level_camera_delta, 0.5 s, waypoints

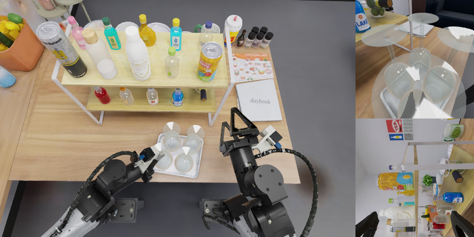R 150 484 197, -19 1 98, 0 100 -1, 93. L -48 666 135, 76 34 55, 59 0 -81, 8. Camera 828, 2 93 38, 100 -2 0

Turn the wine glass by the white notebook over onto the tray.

R500501501500499500500 L494506496500501499534
